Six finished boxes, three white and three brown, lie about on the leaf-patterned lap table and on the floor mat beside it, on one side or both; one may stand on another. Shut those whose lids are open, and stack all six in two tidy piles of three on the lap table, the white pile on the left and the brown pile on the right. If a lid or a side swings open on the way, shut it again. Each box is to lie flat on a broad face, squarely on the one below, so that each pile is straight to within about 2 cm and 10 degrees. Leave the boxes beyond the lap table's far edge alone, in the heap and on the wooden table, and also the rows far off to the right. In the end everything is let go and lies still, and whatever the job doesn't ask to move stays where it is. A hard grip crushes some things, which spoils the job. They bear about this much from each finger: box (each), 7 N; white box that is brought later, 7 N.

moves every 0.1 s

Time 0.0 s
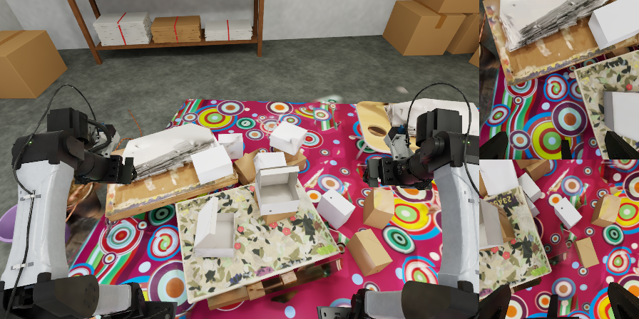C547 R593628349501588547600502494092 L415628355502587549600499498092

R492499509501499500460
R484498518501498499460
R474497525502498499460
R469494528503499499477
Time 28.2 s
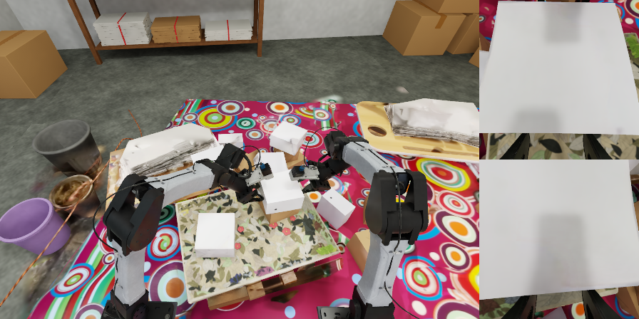C547 R550676379442581506483480597044 L516676372569571513519499402051

R492490497499499503500 L504491499
R489485496500500503500 L501486498500502498500
R486481495500501503500 L499481497501503498500
R478479490500502503500 L491479493502504497500
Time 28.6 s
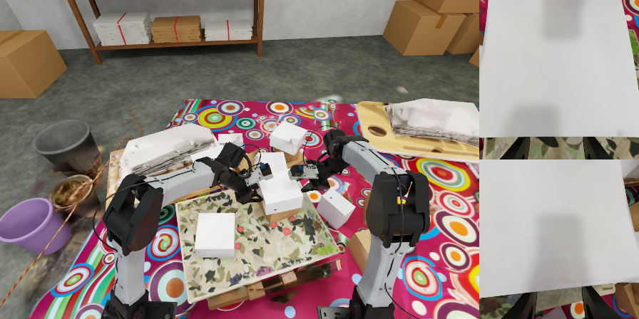C547 R549674379443582508483479596044 L515676371567574510519496402051

R472481486499502504500 L484475492503505496500
R464488479498503504500 L476473487504506494500
R458494475496503505500 L471472479504507493500
R456499472494504504500 L469474472503508493500
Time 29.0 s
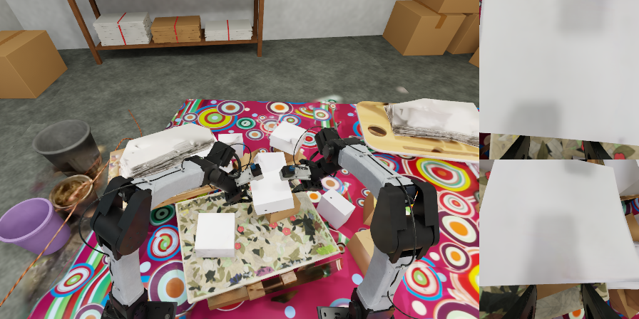C547 R541668375443581512486475596044 L507675370565575511519498402051

R457501472494504504500 L470475471503509492500
R457502472494504503500 L470477472503509491500
R457503472493504503500 L471478471502510491500
R457505472493504503500 L471479470502510491500
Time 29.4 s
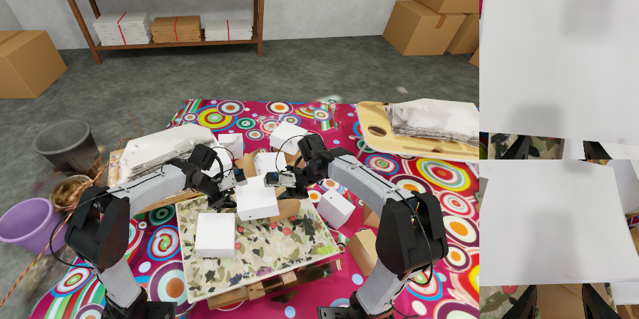C547 R529667367442580514489475596044 L494673364564576509516498401051

R458505472494503502500 L472480470503510490500
R459506472494503502500 L473480470503509489500
R459506473494503502500 L473481470503509489500
R459506473495503501500 L474482470503510489500
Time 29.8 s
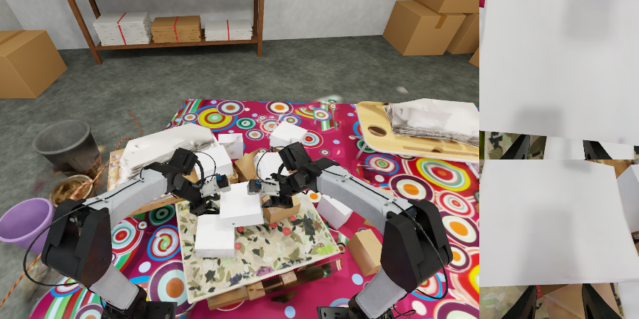C547 R514667358442580516493476597044 L479672356563577506513497401051

R460507473495503501500 L474483470503510489500
R460507474496503501500 L475484471503510488500
R463507476496503501500 L479485473504509488500
R473506482496502500500 L488486478504508488500
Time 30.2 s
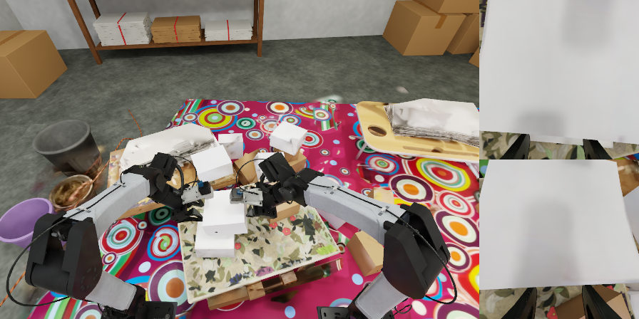C547 R503667351443580517497477597044 L467671350563577503509496400051

R477506485497502500500 L493487481504508488500
R478506488 L494488482503507488500
R478506488 L494490482502506488500
R483506491 L499490484502505489500
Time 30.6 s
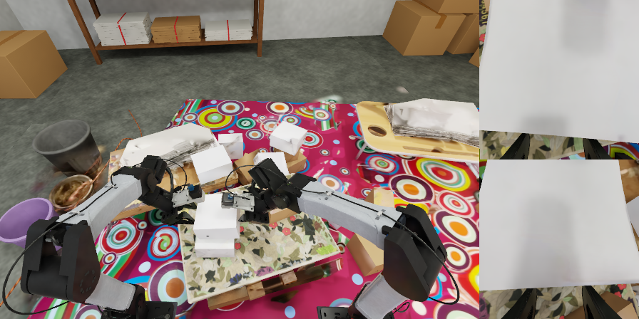C547 R497667347443580518500478598044 L462670347564577501505498400051

R486509493 L502492485502505489500
R487511495499498501500 L503494486502504489500
R487514495 L502496486501503489500
R488514495 L503496486500503489500
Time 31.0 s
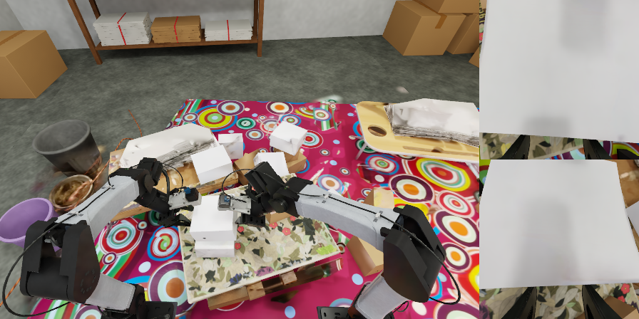C547 R495668346442579518501478598044 L460672346565576501503499400051

R491516496 L506496487500502489500
R493518498 L508498488500502489500
R494519499498498499500 L509498488499501489500
R494516500 L509495490500501489500
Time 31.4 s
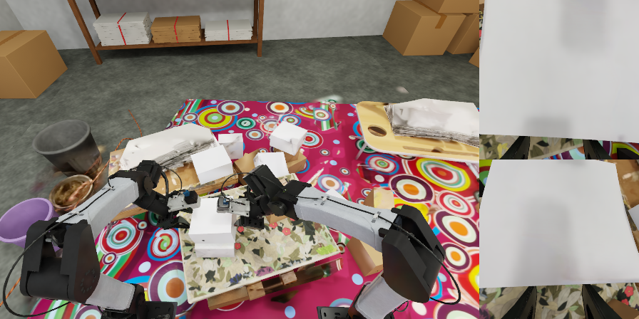C547 R494669345442579518501478598044 L459673345565576500502499400051

R494514500 L509494491500501489500
R494513501 L509493491500501489500
R495513501 L509493491500501489500
R495513501 L509492491500501489500
R494513501 L509492491500501489500
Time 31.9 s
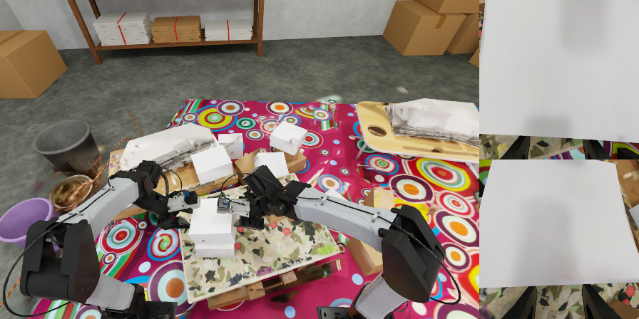C547 R494670345442579518501479598044 L459674345565576500502499400051

R495513501 L509492491499501489500
R495511501 L510491491499501490500
R496509501 L510490492500501490500
R496509501 L510491492500501490500
R495506501 L509488492499501490500
R494504500 L508485491499501490500
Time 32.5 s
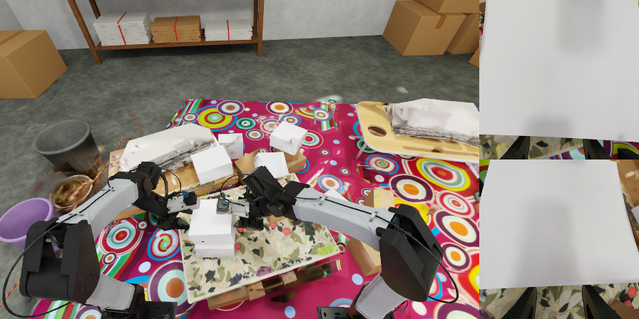C547 R494671344442580518501479598044 L459674345565576500501499400051

R494507501 L508488492500500490500
R494510502 L509492493500500490500
R495513502 L509495494500500490500
R495515502 L509498494500501490500
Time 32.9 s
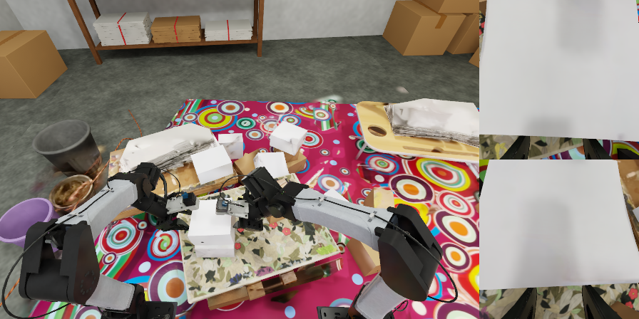C547 R493671344442579518501479598044 L458674344565576501502500400051

R498513502 L507496493499501490500
R501511501 L505494493499501490500
R504510501 L502494493499501490500
R506509501 L501494492498501491500
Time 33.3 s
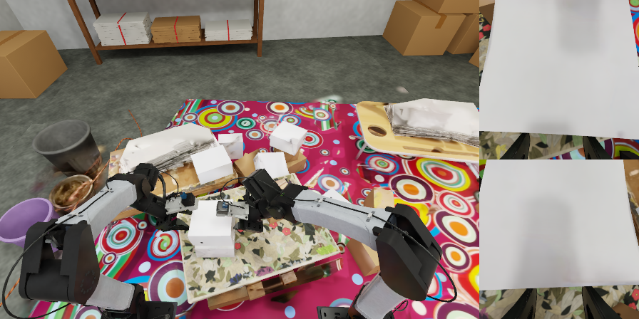C547 R494673344442580517500479598044 L458674345567574501501500400051

R509504503 L497494492498501492500
R513500505 L494494493499501494500
R517491508 L490487496500500495500
R522483511503502498500 L487481498
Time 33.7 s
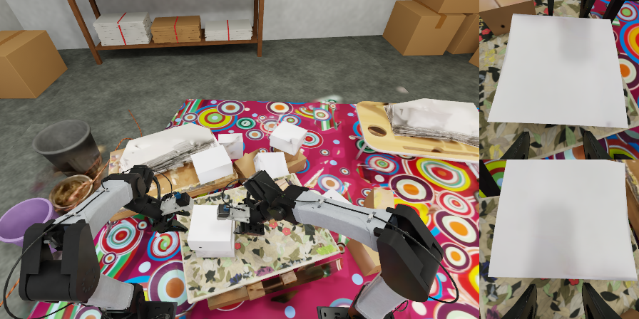C547 R494674340440579511497484599044 L457672342571571499501497400051

R524469514505503498500 L486468502502501498500
R523456520506504499500 L487459503504501499500
R516460524508504500500 L491471504505501499500
R510472524509503501500 L494486503504501499500
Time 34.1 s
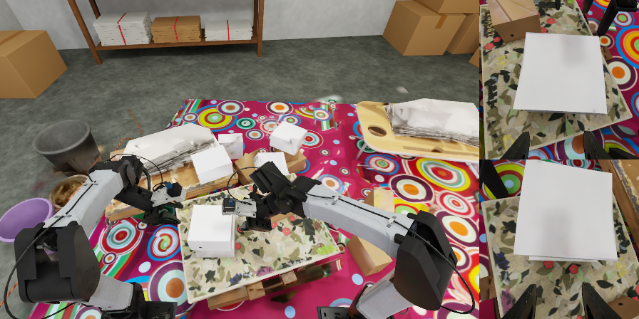C547 R498664339440580509496485599044 L453662343572570500501498400051

R510488521507503499500 L496495499
R512495520506504497500 L496496499
R512495520506504497500 L497497500
R512495520505505497500 L497497500
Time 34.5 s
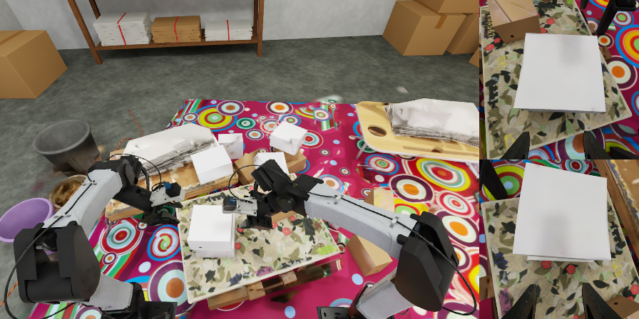C547 R499663340440579510496484599044 L453661343572570500501499400051

R510495518505504498500 L498498500
R506497513504503498500 L499498500
R504500507503502498500
R502500504
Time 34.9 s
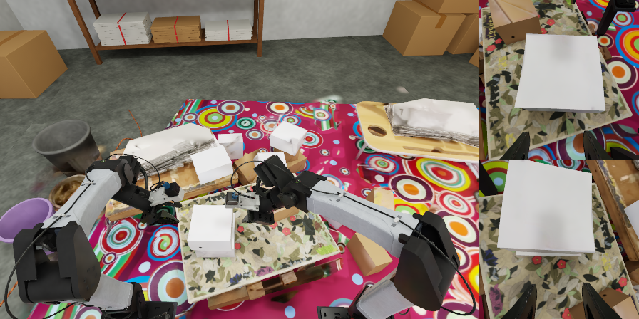C547 R500662344442580515498480598044 L453661343572569500501499400051

R501501502
hold
hold
hold
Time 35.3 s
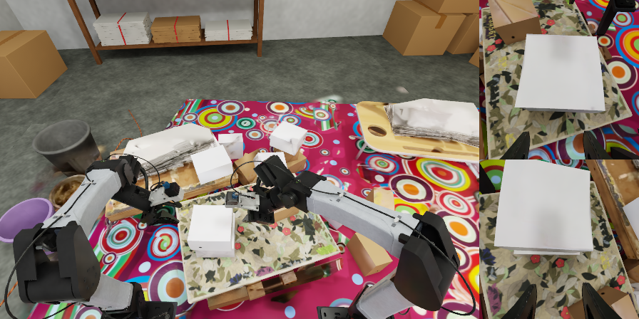C547 R501662344442580516498479598044 L453661343572569500501499400051

R508504510498504499540 L496499501499496502540
R516507520497507497540 L493499501498492504540
R525512527495510495527 L490498502497488505521
R529517527494511494509 L488498501496486506500
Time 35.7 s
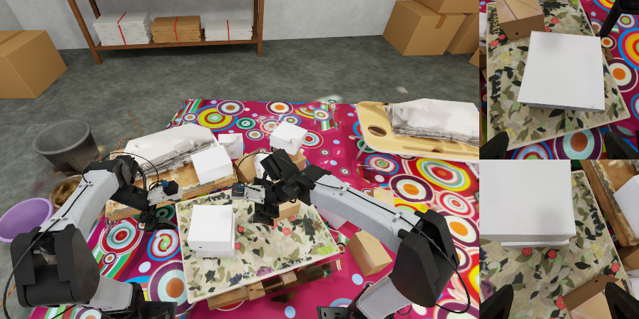C547 R507662351446582519507482598089 L451660343571570503507497400091

R530521525494511494500 L487499501496485506500
R531520522494511494500 L487501502496484506500
R533519519493510494500 L487502502496483506500
R536520518492510494500 L486503500495482505500
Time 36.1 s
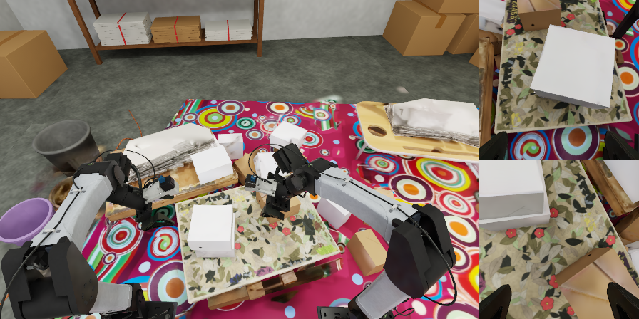C547 R518666358453586520519487597091 L448657345567573513522497403091

R524516513494507496500 L489506498495486504500
R525516512494507496500 L490508497494486503500
R528517510493508496500 L489510497494485503500
R537519513492510495500 L488509497494482503500
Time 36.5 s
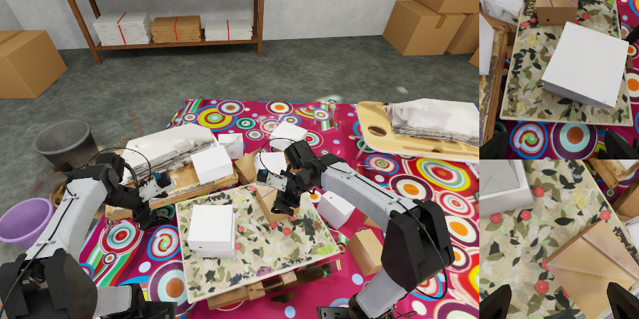C547 R527669362458589520527491596091 L445656346564574520533496406091

R526517509494507496500 L491509496495486503500
R526517509494506496500 L490510496494486502500
R529518509492507496500 L489511497494484502500
R537520512491509495500 L487510497495482502500
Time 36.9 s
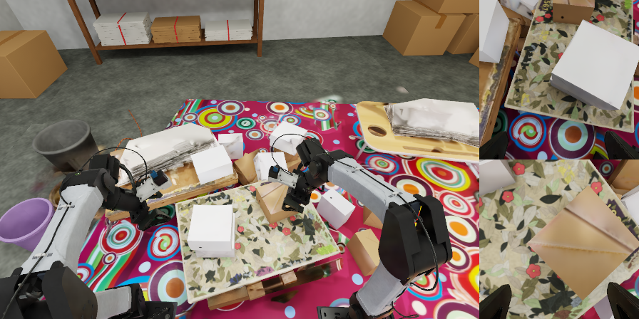C547 R539673366465592518538497592091 L442655346559575529548496412091

R526517509493506496500 L490509496495486502500
R525517508494505495500 L490510496495486502500
R528518510493506495500 L489511498494485503500
R537521513492508494500 L487511498494482503500
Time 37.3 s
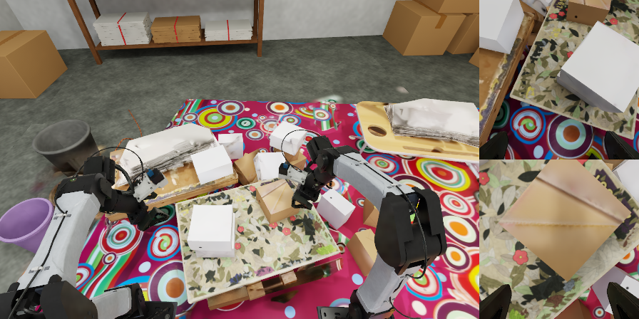C547 R548676369470594516545500590091 L440655346555576534557495418091

R528519509493506495500 L489510497495485502500
R526519510494505495500 L488511497495485502500
R527519512494505495500 L487511498494484503500
R535522516493507494500 L486511498494482503500
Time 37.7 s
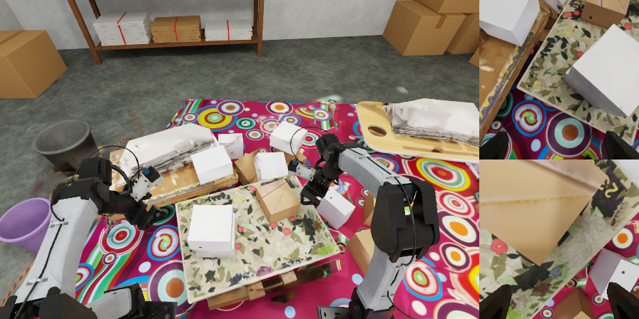C547 R559680374476596513553502585091 L437654347549577541569495428091

R527520510493505495500 L488512498495485503500
R526521510493505495500 L487512498495484503500
R527522513494505495500 L486512498495483503500
R533525517493507494500 L484511498494481503500
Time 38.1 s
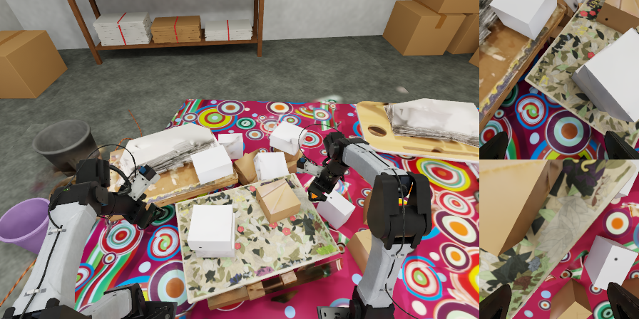C547 R567683379481598510558503581091 L434654347543578546577495436091

R526522510494505496500 L487511498495485503500
R525523510494505496500 L486511499495485503500
R526524512494505495500 L485511499495484503500
R532528516494506494500 L483510499495481504500
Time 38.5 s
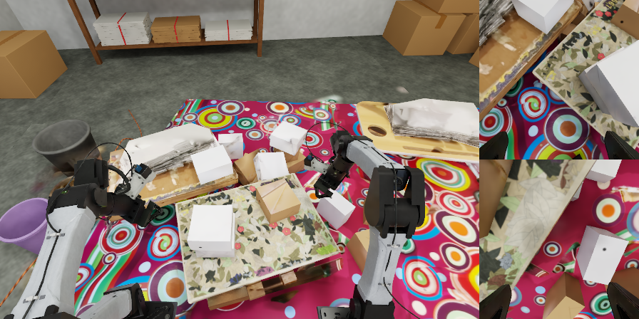C547 R578689386487599508565502576091 L431653347534580549586495449091

R525525509494505496500 L486510499496485504500
R525526508494505496500 L485509499496484504500
R527526510495506496500 L484509499496483504500
R532530514495508495500 L482508500496481504500
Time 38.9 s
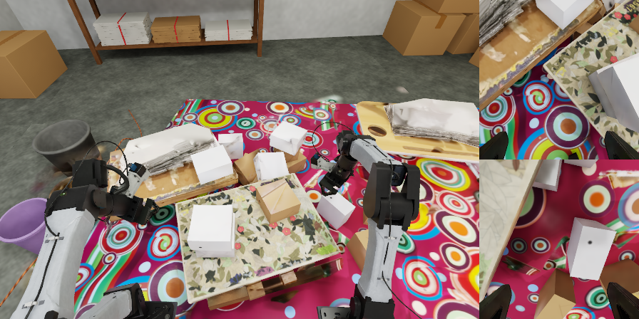C547 R586693390491599507569501572091 L428653348527582551591495460091

R525527507494506496500 L485508500497485504500
R524530506495507496500 L485507500497485504500
R524532507495507496500 L484506500497483504500
R529537508495509496500 L482504500498481504500
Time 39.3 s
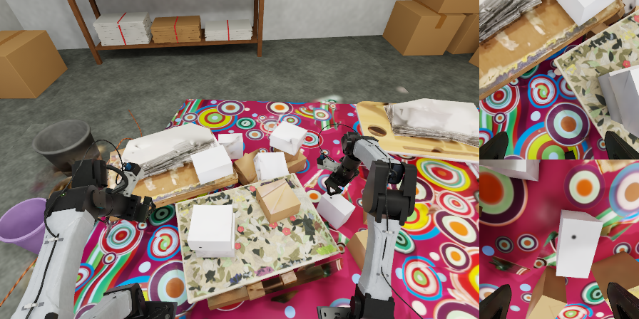C547 R596700395497600504574500567091 L424654348517584552597496475091

R528543506495509497500 L481502500499480504500
R522543503496508498500 L481501500500480505500
R515540502497507498500 L482501500500482504500
R509532500497505499500 L485502501500485504500
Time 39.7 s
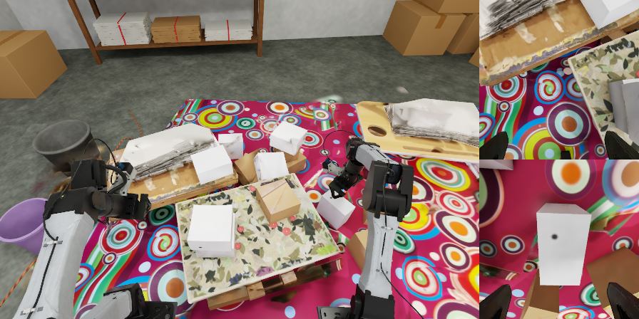C547 R603709397499600503578499562091 L420654347508585553599497489091

R505529499497504499500 L485502501500485504500
R503527498497503500500 L486501501501486504500
R502527498497503500500 L487501500501487503500
R502526496497503500500 L488501500502488503500
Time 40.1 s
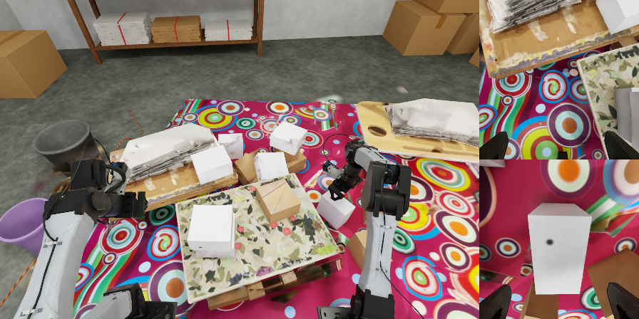C547 R604714398500600502579498561091 L417653348501584553600498502091

R501524496498503500500 L489501500502489503500
R501522495497502500500 L489502500501490503500
R500522492496502500500 L488504499501489503500
R499522490495502501500 L487503499502487503500
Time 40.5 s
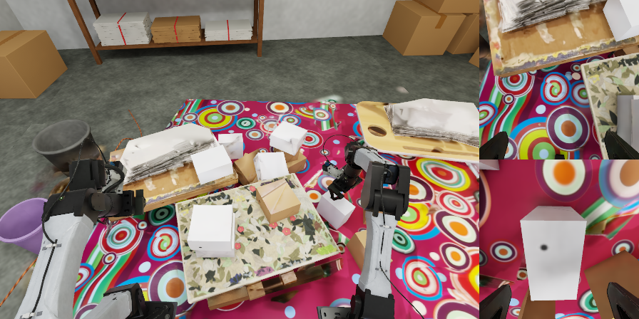C547 R605715399501600504579497561091 L416652348498583555600497508091

R499520490495502501500 L488504498501488503500
R499519490495502501500 L490506497500490503500
R499519491496502501500 L492508498499493503500
R499519491496502501500 L494508498499495503500
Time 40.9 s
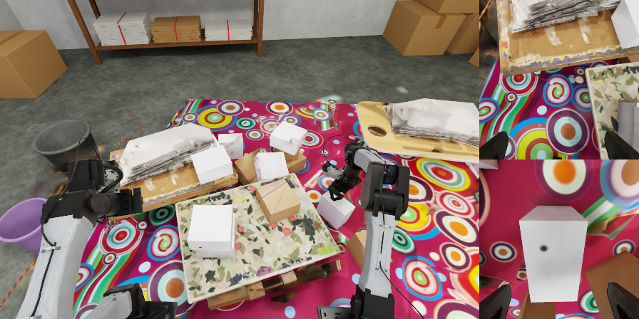C547 R605717399501600504580497561091 L414651348493582556599497515091

R499517491496502501500 L495508498499496503500
R498512491496502501500 L495508498499497503500
R499506495 L496508498499497502500
R499501498 L498505498
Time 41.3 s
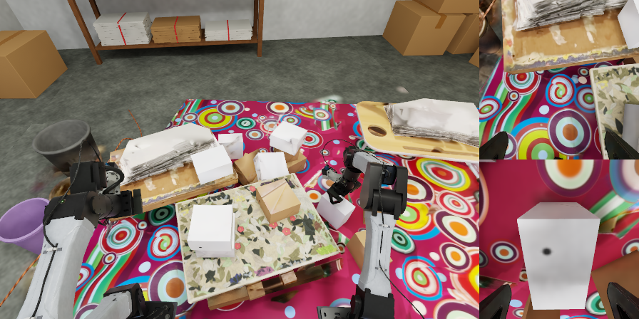C547 R605721397500600501581500559091 L413653347490582556598499518091

L499502499
hold
hold
hold
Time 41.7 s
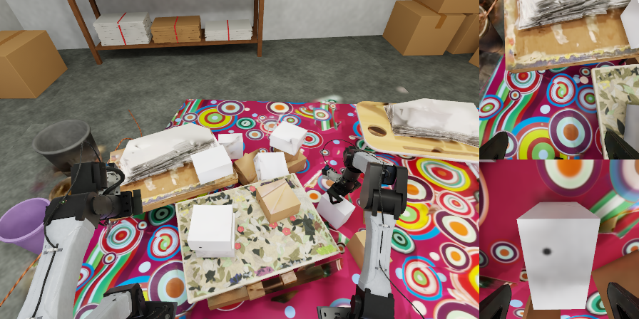C547 R605721397500600500581500559091 L412653347489583555598500519091

hold
R501504498499500499500
R503507496498501497500
R503512496498501498500
R502517498
R501519500499500499500
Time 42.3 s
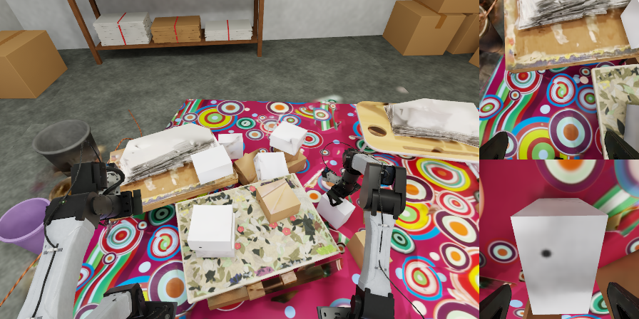C547 R605723396501600499581500558091 L412653347489583555598500519091

R501519500
R501517501
R501516501
R500511501499500499488
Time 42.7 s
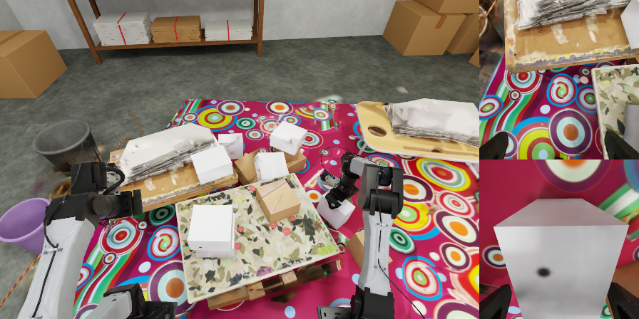C547 R605729395501600498581500558089 L412653347489583555598500519091

R500506500499500500488
R500502502500500500494
R501498506
R501497506
R501497506
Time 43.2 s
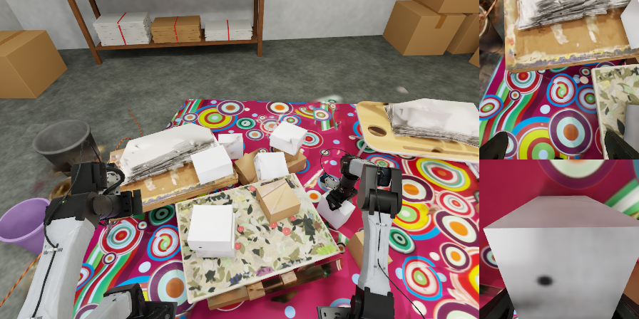C547 R605731394501600496581501558080 L412653347489583555598500519091

R501497506502500499488
R501498506502500499488
R501498504501500499494
R500498503
